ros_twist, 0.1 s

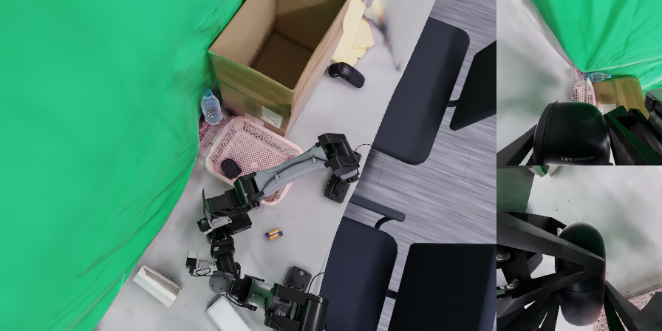R 272 109 114, 5 35 -93, 77 -61 -19, 56. L 306 149 103, 69 -68 -22, 0 -31 95, 75. Camera 171 189 1200, 12 -25 -96, -90 -44 0

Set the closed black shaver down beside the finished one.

right_twist: {linear: {x: 0.000, y: 0.000, z: 0.000}, angular: {x: 0.00, y: 0.00, z: 0.00}}
right_gripper: {position: 0.051}
left_twist: {linear: {x: 0.000, y: 0.000, z: 0.000}, angular: {x: 0.00, y: 0.00, z: 0.00}}
left_gripper: {position: 0.041}
